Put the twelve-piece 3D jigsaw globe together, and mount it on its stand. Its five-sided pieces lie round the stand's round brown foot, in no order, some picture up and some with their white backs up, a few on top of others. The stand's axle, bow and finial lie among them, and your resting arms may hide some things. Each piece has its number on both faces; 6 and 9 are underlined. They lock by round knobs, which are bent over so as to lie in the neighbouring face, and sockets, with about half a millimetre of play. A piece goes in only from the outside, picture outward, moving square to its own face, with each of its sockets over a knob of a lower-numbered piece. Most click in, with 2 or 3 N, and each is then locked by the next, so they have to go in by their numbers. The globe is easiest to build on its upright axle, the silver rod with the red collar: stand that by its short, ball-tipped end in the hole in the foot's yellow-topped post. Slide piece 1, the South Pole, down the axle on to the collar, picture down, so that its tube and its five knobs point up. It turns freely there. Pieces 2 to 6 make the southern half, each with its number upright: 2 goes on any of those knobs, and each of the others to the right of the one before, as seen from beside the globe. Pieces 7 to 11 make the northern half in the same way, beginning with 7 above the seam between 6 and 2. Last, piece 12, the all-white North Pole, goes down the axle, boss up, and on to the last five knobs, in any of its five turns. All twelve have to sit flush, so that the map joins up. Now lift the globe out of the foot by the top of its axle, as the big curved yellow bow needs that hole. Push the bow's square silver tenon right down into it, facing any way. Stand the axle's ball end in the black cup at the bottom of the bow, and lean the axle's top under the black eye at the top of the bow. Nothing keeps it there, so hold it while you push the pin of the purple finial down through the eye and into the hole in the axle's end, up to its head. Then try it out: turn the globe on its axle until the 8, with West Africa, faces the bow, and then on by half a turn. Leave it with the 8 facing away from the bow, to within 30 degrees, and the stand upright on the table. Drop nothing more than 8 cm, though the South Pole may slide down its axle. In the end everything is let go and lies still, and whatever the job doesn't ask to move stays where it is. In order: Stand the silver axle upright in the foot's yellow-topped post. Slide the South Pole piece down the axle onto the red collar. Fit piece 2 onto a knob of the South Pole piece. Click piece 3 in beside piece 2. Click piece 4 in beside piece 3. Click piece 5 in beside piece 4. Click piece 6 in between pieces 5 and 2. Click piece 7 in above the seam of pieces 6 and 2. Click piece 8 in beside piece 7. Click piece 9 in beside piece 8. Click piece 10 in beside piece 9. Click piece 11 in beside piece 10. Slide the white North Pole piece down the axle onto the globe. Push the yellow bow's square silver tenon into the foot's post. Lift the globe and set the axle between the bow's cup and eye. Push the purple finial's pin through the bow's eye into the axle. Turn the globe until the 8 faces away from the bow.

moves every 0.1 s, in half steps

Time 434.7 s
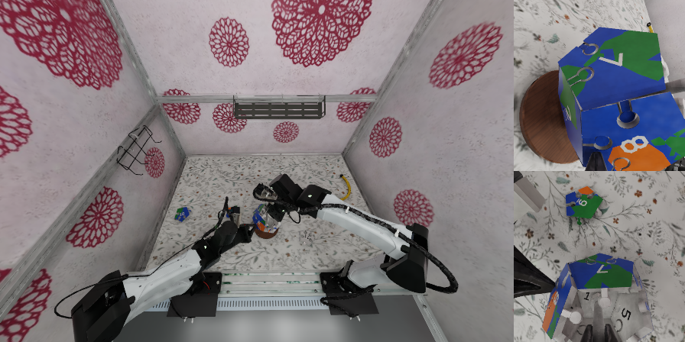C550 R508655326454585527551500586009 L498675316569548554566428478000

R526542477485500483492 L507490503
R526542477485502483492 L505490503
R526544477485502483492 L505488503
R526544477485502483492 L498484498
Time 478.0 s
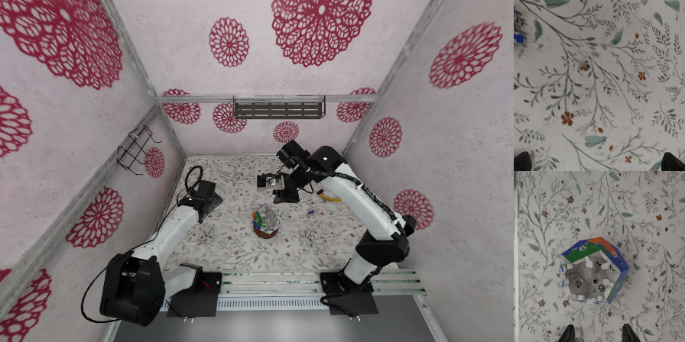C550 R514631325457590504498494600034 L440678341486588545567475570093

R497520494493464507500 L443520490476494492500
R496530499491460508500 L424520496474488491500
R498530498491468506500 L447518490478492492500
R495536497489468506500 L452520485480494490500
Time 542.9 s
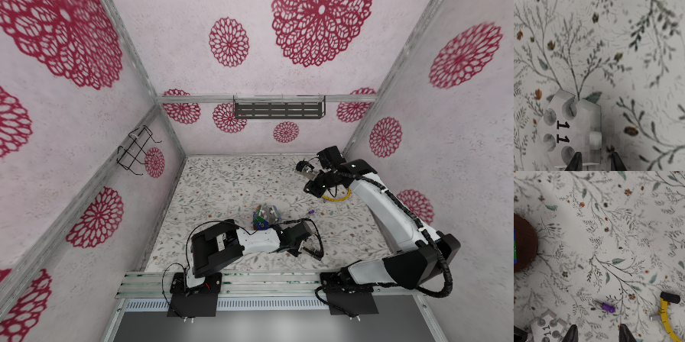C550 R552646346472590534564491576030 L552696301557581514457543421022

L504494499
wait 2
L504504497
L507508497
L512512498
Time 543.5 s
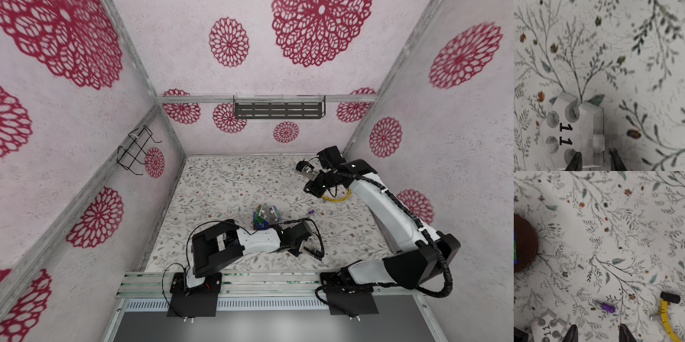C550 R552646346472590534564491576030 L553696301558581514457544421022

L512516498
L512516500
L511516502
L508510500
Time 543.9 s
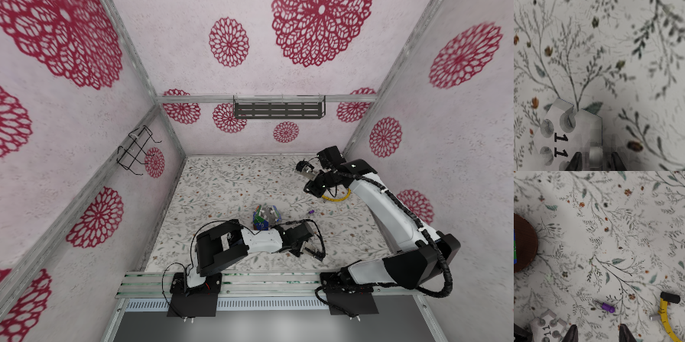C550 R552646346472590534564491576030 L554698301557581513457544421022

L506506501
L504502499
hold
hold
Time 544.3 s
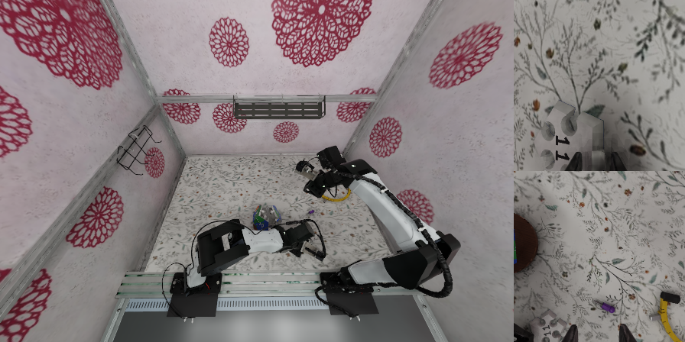C550 R552646346472590534564491576030 L555698301558581513457544421022

L500506500
L500504500
hold
hold
hold
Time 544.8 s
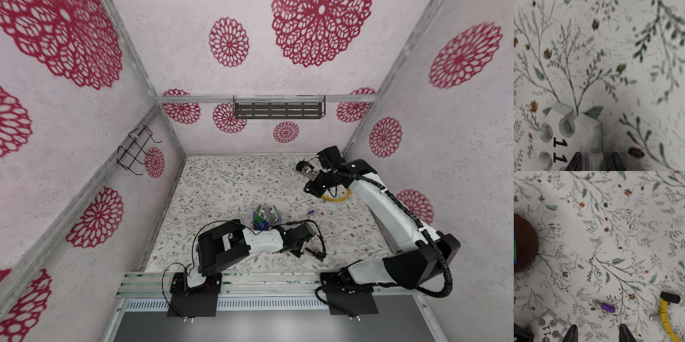C550 R552646346472590534564491576030 L555698301558581513457544421022

L498500500500500500478
L498500500500500500478
L498502500500500500493
L498502500500500500493
L498502500500500500493
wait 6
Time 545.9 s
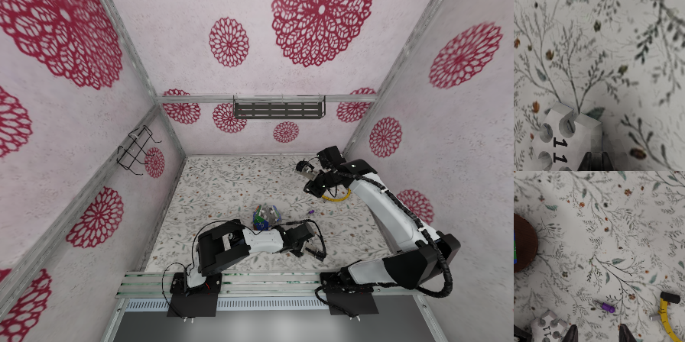C550 R552646346472590534564491576030 L555698301558580513457544421008

L496502501
L496502501
L496502501
L498502498
L498502498
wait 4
L498476500
L498452500
L490424500489496496493
L482396501478490492493
L490396500477490488493
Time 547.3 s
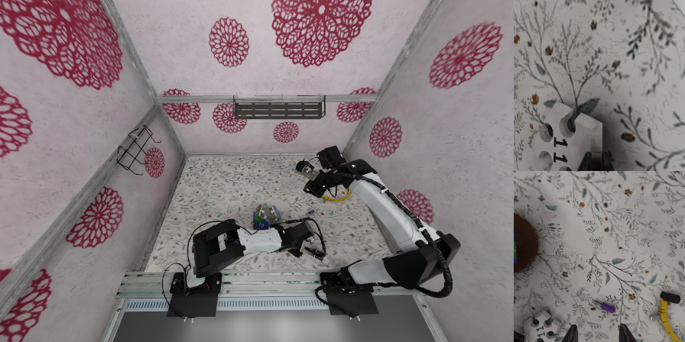C550 R552646346472590534564491576030 L553693300557582510458539418008

L488390502470486483493
L483398495463486485493
L473396487454484484493
L469388486450482483493
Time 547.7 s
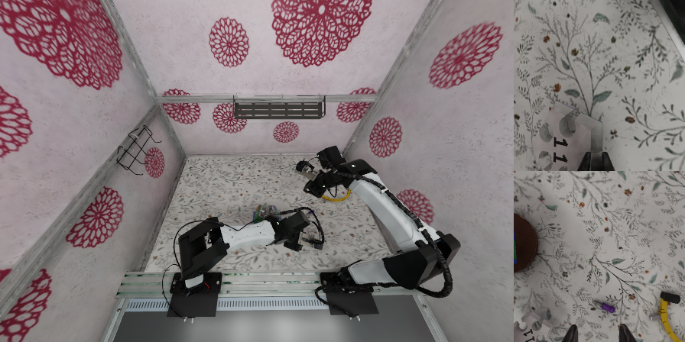C550 R552646346472590534564491576030 L549682301561579503468527409008

L468382480448482481493
L465384474448484481493
L460386469446484482493
L457388467444486484493
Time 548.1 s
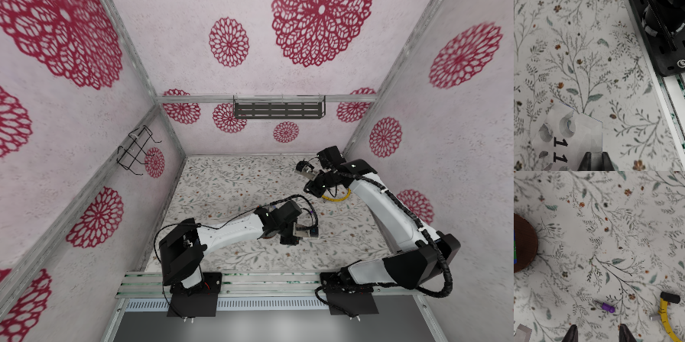C550 R552646346472590534564491576030 L544668300567574492480507402008

L453392464444486486493
L450396463442488486493
L451400465442488486493
L453404468442488486493
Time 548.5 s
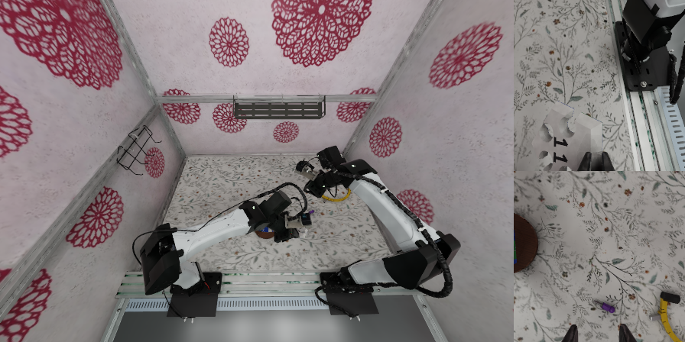C550 R552646346472590534564491576030 L537656298573566481490483402008

R501488473510498498507 L458418473449488487493
R500476447520496496507 L465430476453490488493
R502464426528494495500 L470438479457492490493
R505448420540494495508 L468444484457492490493
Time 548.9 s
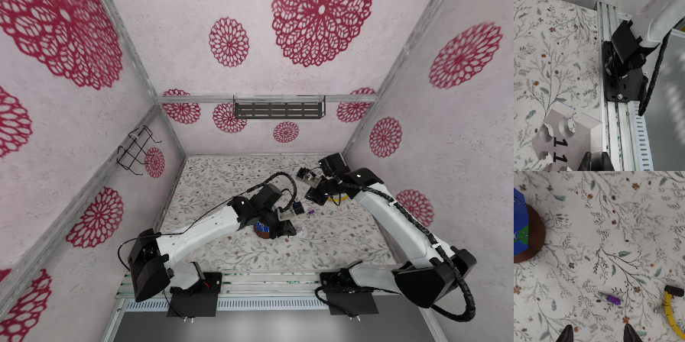C550 R553646337472589537561486578038 L533647297578558475497464407008

R514450424544498496508 L467448488457492490493
R519464437538502497500 L469450487460492491493
R524476443540504499508 L470448489459492489493
R528482444543506502508 L470448489457492488493
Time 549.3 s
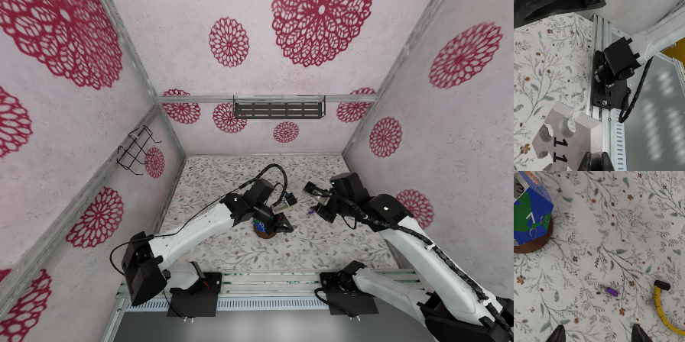C550 R554641325471582550558474577047 L530642299581551472502450414008

R526486454537506503500 L472454491463494489493
R519490458538512507507 L471448495461494487493
R509498462539518511507 L471440499458494483493
R488512459536526518511 L464434505452492483493
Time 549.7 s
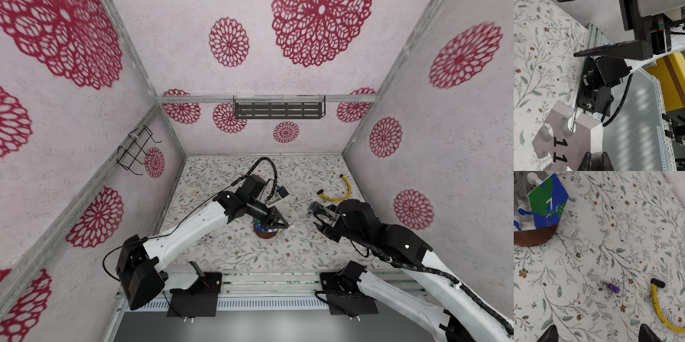C550 R556645311468572562556461573059 L525638302586542470508431428008

R482502469533536526508 L460432503450492481493
R472478483536542538512 L457430500450494481493
R470468491537544546508 L455430496448496481493
R474454491539540554511 L468442490462502483493
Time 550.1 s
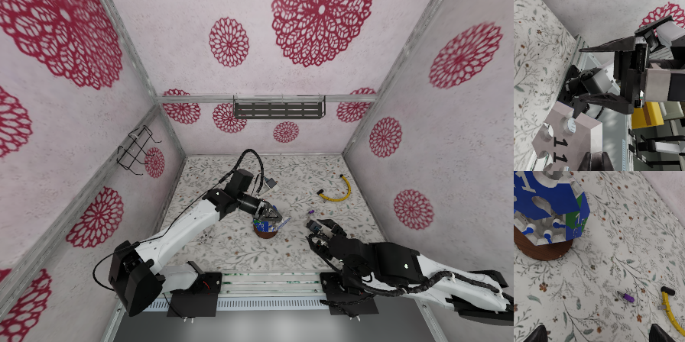C550 R548647302463560571562459567074 L519631306591529470510416447008

R476446490537536558508 L481456483477506486493
R479440488534530563511 L492468479490510490493
R481438483532524563507 L494472481495508493493
R482440479528516564511 L495476483499508492493
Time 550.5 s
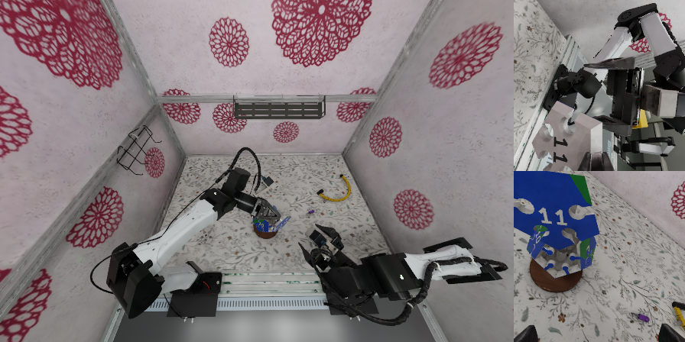C550 R542643296453541578572467561088 L518629305591525467508412454008

R481442477524512565508 L495476485499506492493
R479446473520508563500 L493478487501506494493
R478448472516506564500 L496482491503504495493
R479454477509508559500 L497492496
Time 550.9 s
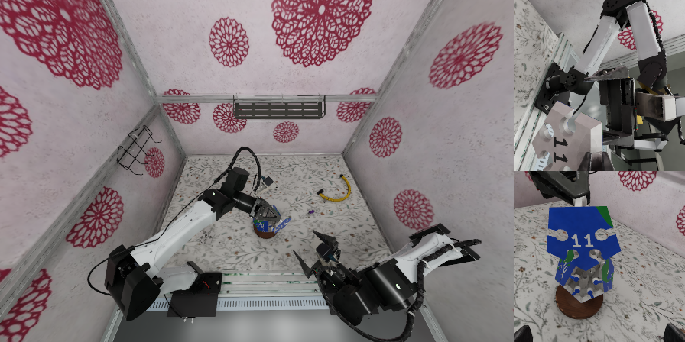C550 R537640289442523578576480562093 L518627303591522465504411454008

R483460487504510554500
R486462501502512544500
R485466507501512538500
R490464510502510532500
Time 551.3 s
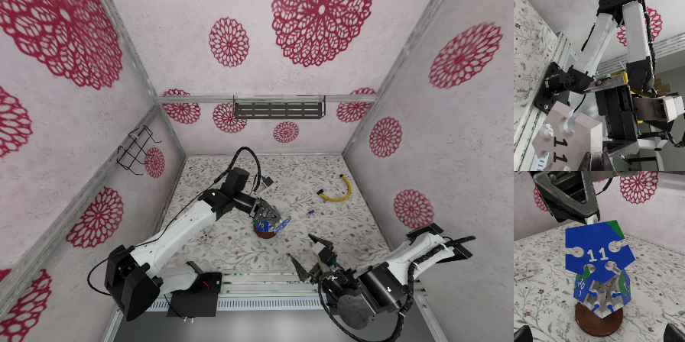C550 R533639287439513578578494562093 L518627303591522464504411454008

R494462513502510530500 L500496502
R495466517502508524500
R495470519501508518500
R493474520501504514500
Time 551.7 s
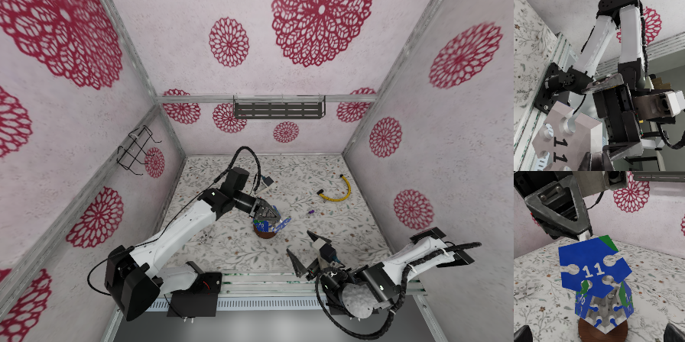C550 R531636290441507581581501559093 L518626303591522464503412453008

R491480516500502510500
R488488514501500506500
R488490512
R490492510
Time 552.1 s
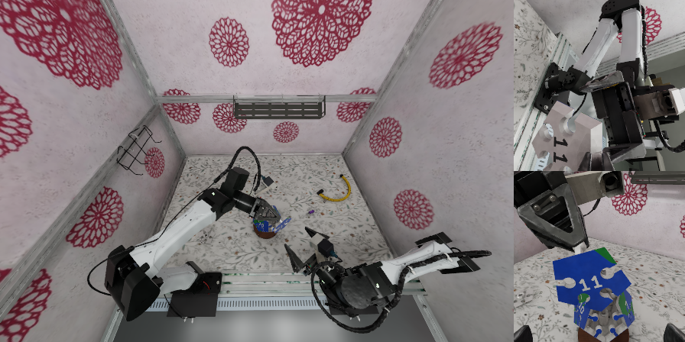C550 R530635292442506581581502558093 L518626303591522464503412453008

R495492505501498506500
R498492500501498506500
R500492500
R502490500499502506500
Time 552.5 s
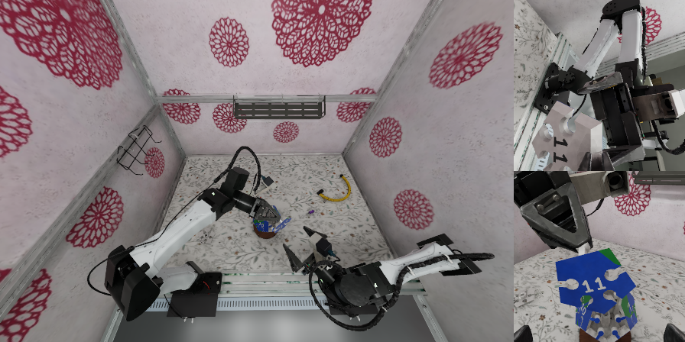C550 R529635293441506580580501559093 L518626303591522464503412453008

R502490502499502506500
R504492501
R504492501
R504496501
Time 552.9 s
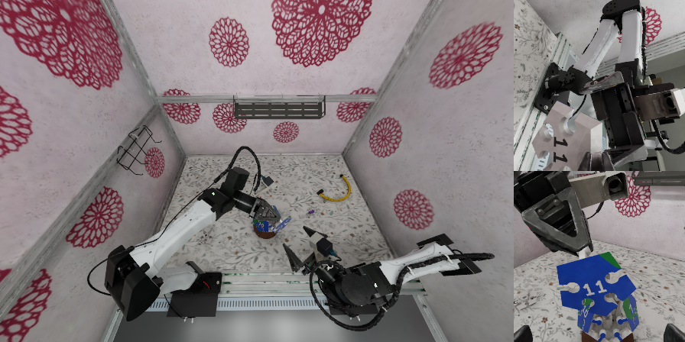C550 R529635293440505580580503560093 L518626303591522464503412453008

R502498502
R503498504
R502498502
R502498502
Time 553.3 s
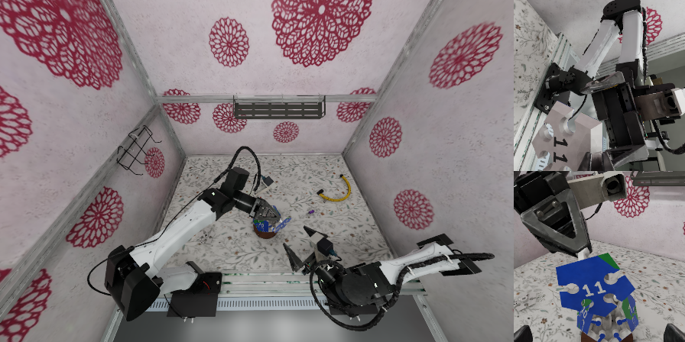C550 R529635293441505581581503559093 L518626303591522465504412453008

hold
hold
hold
R486502515500500502500
R477504527503500504500
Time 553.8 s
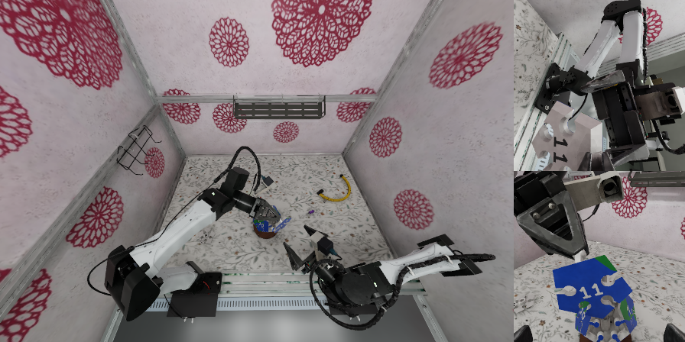C550 R529634295443504582582504557093 L518626303591523465504412453008

R469504530
R465506521502492502500
R466500513501490504500
R471500509501490504500
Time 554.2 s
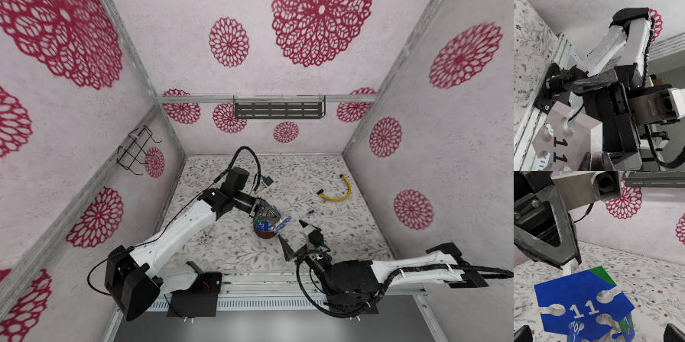C550 R526636300445504584584502555093 L518626303591523465504412453008

R478498504501490504500
R480498504501490504500
R481500506500490502500
R481502506500492502500
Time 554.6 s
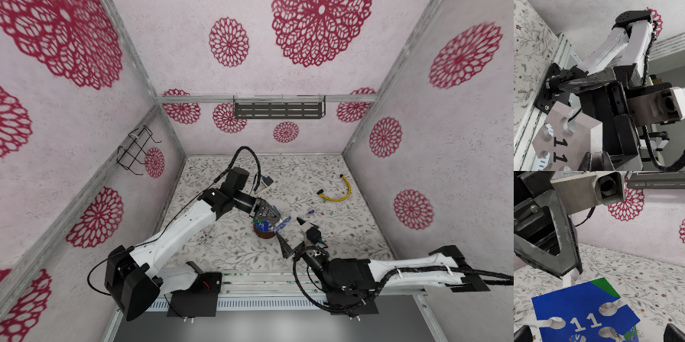C550 R524635302445503583583503555093 L518626303591523465504412453008

R481504506500492500500
R478502504498492502500
R482500503498492502500
R486496499499492504500
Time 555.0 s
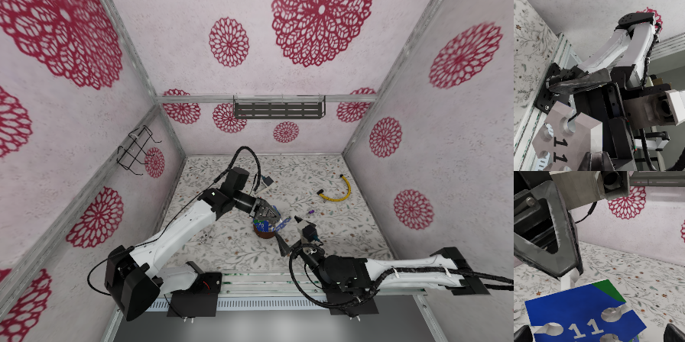C550 R523637303444504583583501556093 L518626303591523465504412453008

R489492496499492504500
R491492496499494506500
R491492496499494504500
R491492498499494504500
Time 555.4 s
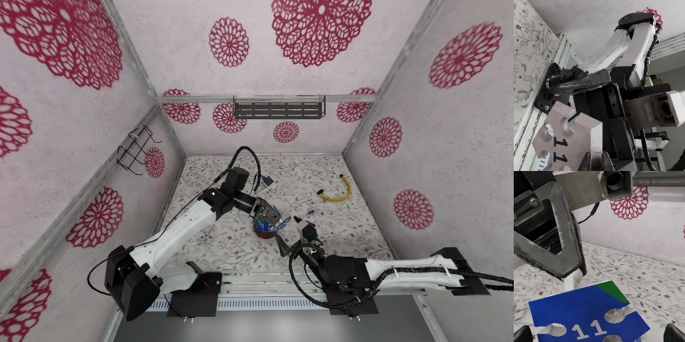C550 R522637303443504582582502557093 L518626303591523465504412453008

R493494497499496504500
R496494499
R498494498
R498496498
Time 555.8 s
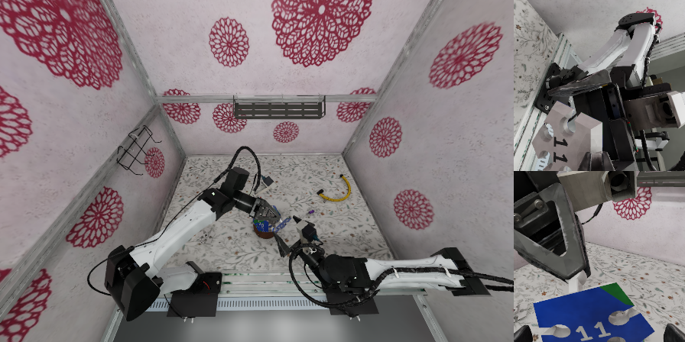C550 R521636303442504581581502558093 L518626303591523465504412453008

R498496498
hold
hold
R500496500
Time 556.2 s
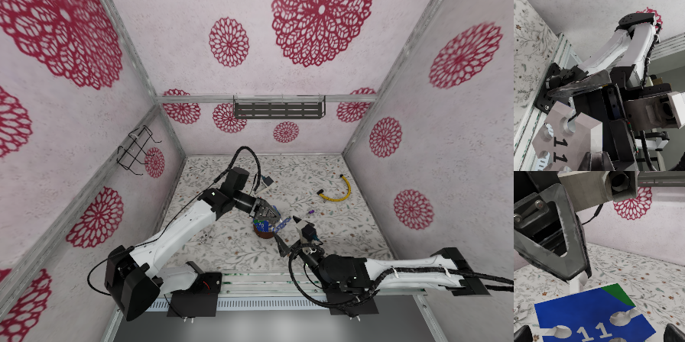C550 R521636303442504581581503558093 L518626303591523465504412453008

hold
hold
hold
hold
R502500502500500500460
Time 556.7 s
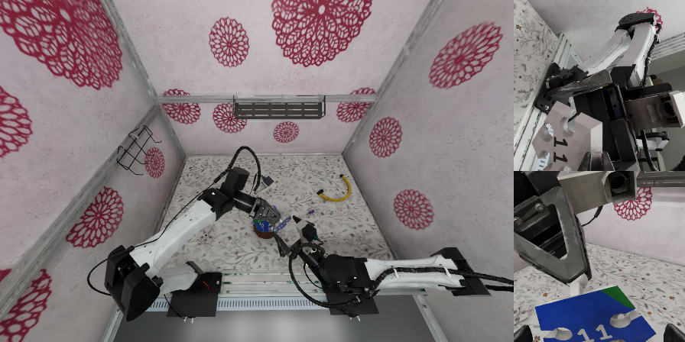C550 R521636303442503581581504558085 L518626303591523465504412453008

R502500502500500500460
R500500500500500500460
R500500498500500500460
R500500500500500500460
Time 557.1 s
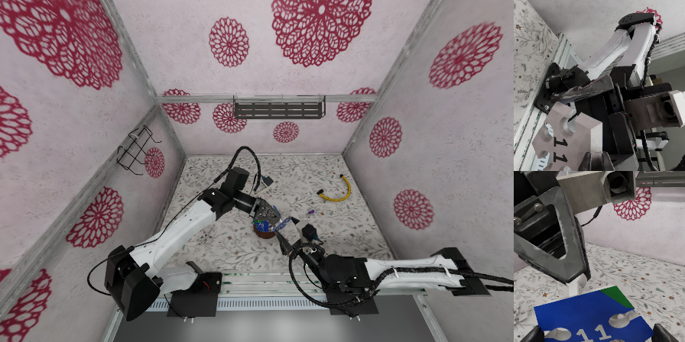C550 R521636303442503581581504558076 L518626303591522465504412453008

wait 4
L500500500500500500515
L500500500500500500515
L500500500500500500512
hold
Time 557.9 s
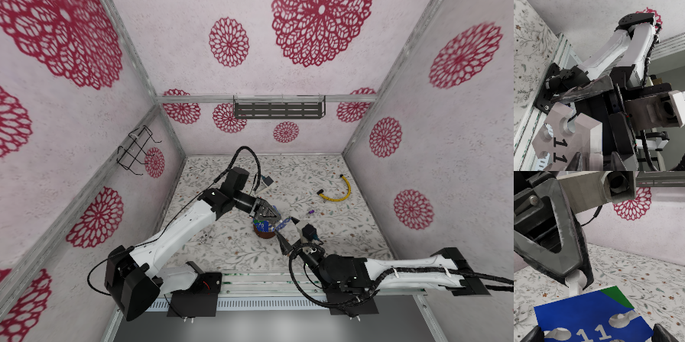C550 R521636303442503581581504558076 L518626303591522465504412453022

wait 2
L487498505
L472494511
L459494512
L456496504496506501500
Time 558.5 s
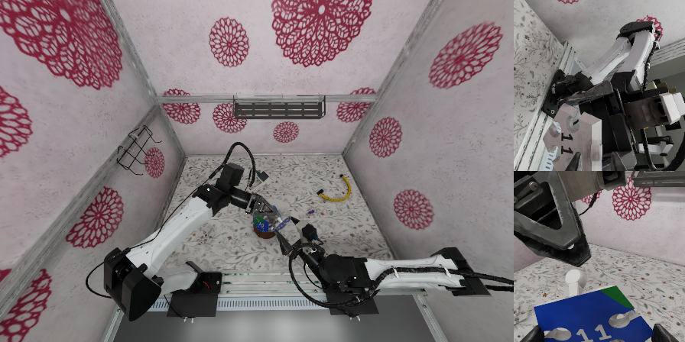C550 R521636303442503581581504558076 L514623307592523469505414450022

L457504496492508501500
L457508496488510502500
R495530505487498498490 L463504474496510509500
R490560514475494497490 L469494455505510517500
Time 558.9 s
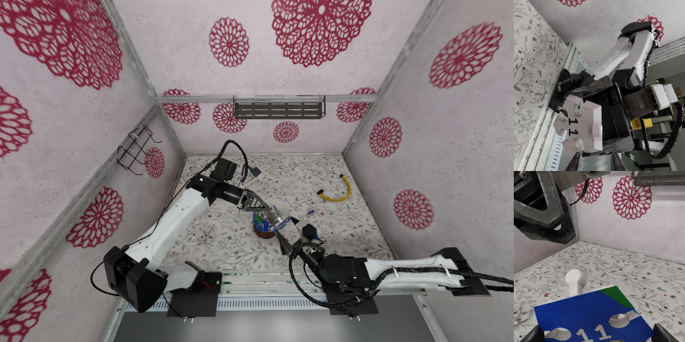C550 R521637303442505581581506558076 L507621309592526470506415447022

R490566514475494495490 L478494447507508517500
R492582512466494492490 L479498453512506522505
R493594507460494491490 L479504455515504526505
R497580507468496492490 L485510466510504521500
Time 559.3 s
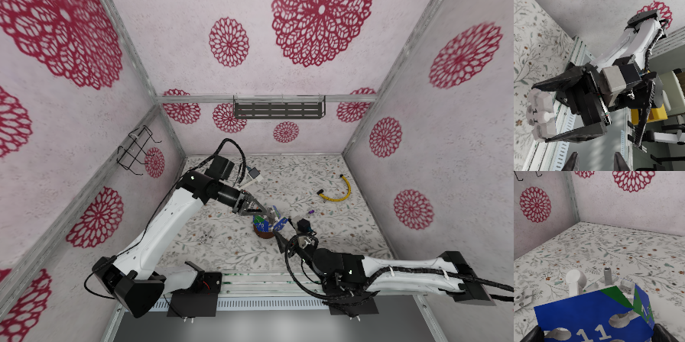C550 R520647306441518579581514557076 L505617304589535472511422438026

R505584505464498493490 L489518474506502519500
R509588502458500494490 L490524479503502518500
R517600505451504491490 L493524485503502518500
R523608502449506489490 L493520487505502515500
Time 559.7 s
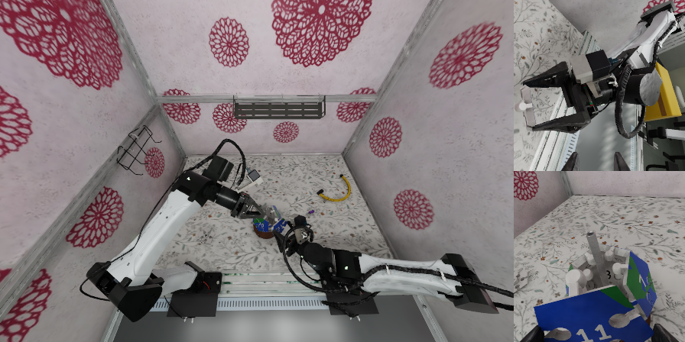C550 R522658308443534575582523552076 L504618303587542474516426434026

R518580497462504493490 L496524489509504517506
R513550493477502494490 L497530493512504518506
R509530492487500494490 L499546504521504525506
R507522495493500493490 L501560518528504529500
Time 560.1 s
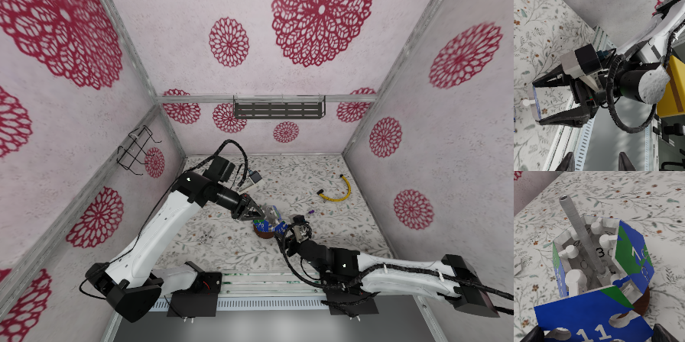C550 R523664308445543571583528548076 L503620303584550478521434428033

R507518497495500495490 L504572530533504533500
R506514499 L507578539537504534500
R506512499 L507582550537504536500
R504510501 L508586551538504538500
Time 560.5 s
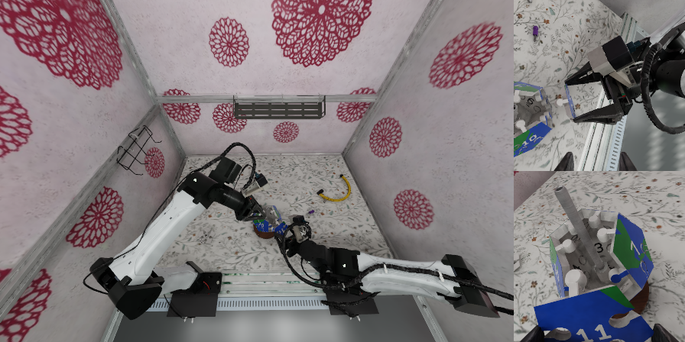C550 R523665307445545570584528547076 L504628308576564488527452417034

R504508501 L504586554538504538500
R502506502 L504582552538504538500
R502506500 L499568539528504529500
R502506500 L498566535524504528500
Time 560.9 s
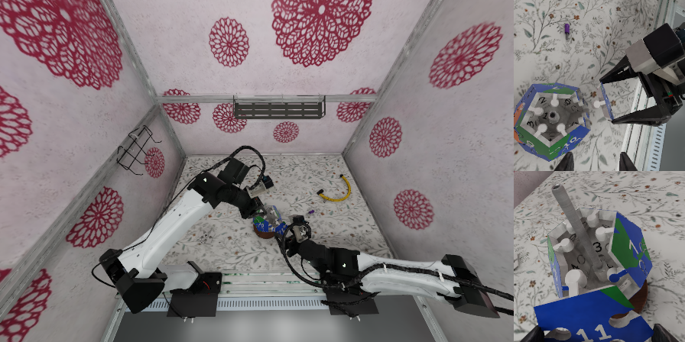C550 R524665307445545570584528547076 L505634314568574499531470410034

R502504500 L498564533521504527500
R502504500 L502564530521504527500
R502504500 L500558522515504524500
R502504500 L499554518512502522500
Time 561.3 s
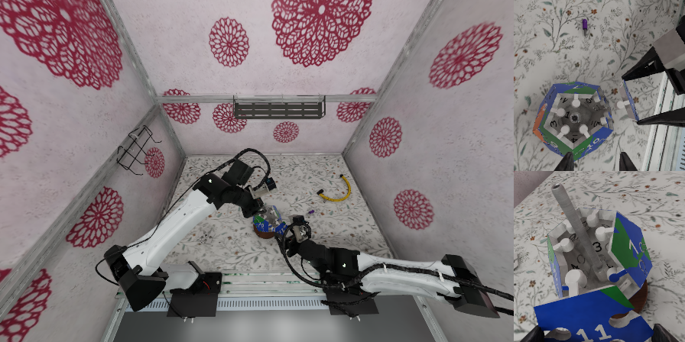C550 R524665307445545570584528547076 L505638318561579508532485406034

R502504500 L499550518510502521500
L499550516510504521500
L499550516508504519500
L499550514508504519500
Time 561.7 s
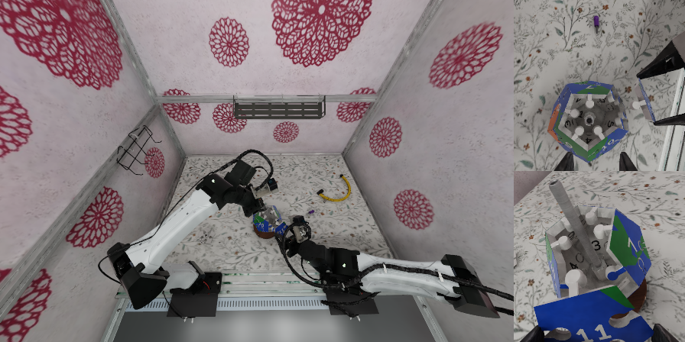C550 R524666307446546570584528547076 L505640321557581514532494406034

L500550512508504519500
L501548508505504517500
L501544504501502514500
L498542500498502513500
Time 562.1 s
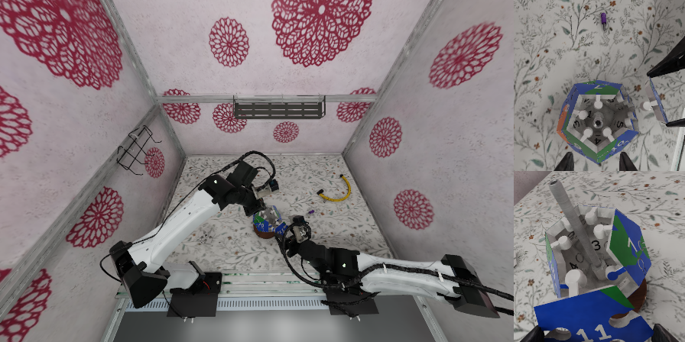C550 R524666307446546570584528547076 L505642323554582517532499405034

L500540498496502511500
L499540496496502511500
L499538496496502511500
L499532496496502509500
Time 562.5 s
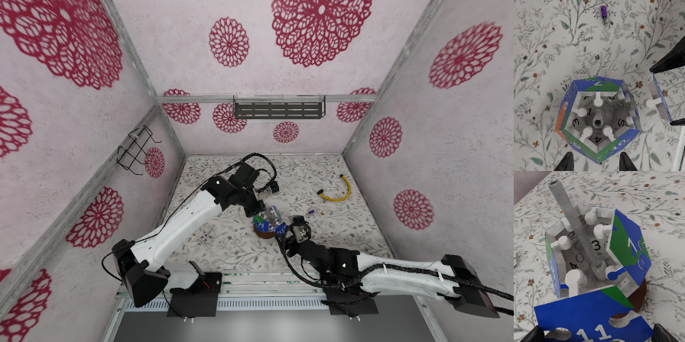C550 R524666307446546570584528547076 L505644323552584517532499405034

L500520500497502505500
L500506500
hold
hold
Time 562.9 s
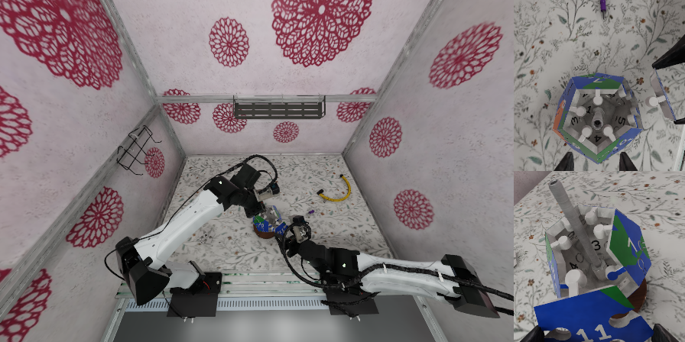C550 R524666307446546570584528547076 L505646323550585516531499405034

hold
L511514502
L517524505
L522530506
L517522505
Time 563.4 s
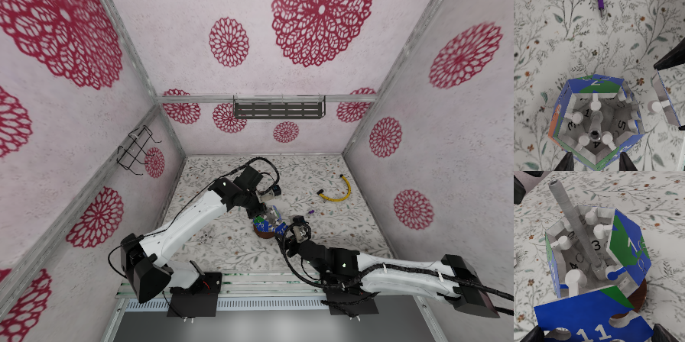C550 R524666307446546570584528547076 L507650323550585514530499405034

L516514507
L514510508
L514514508
L513518506
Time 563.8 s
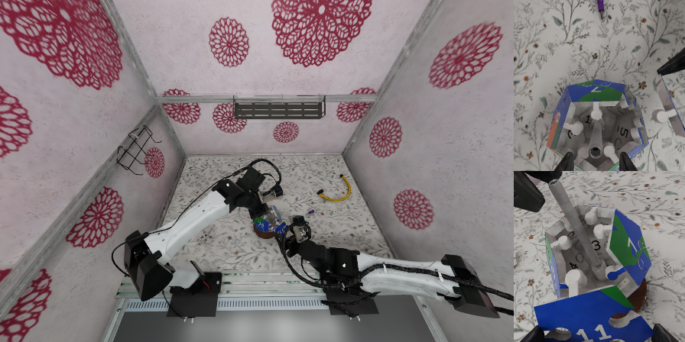C550 R524666307446546570584528547076 L509652324551585515529500404034

L513516506
L513514506
L511512506
L507508503
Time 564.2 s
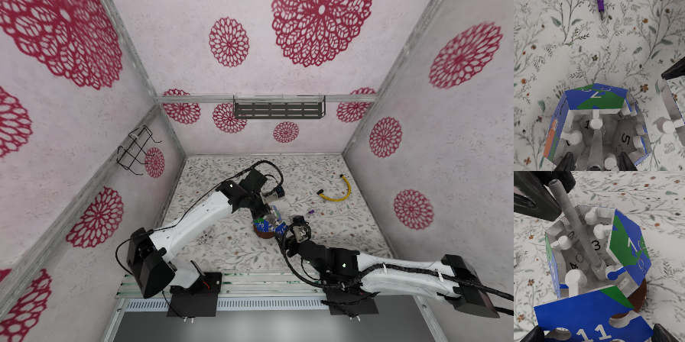C550 R524666307446546570584528547076 L511654324551585515529500404034

L504504501
hold
hold
hold
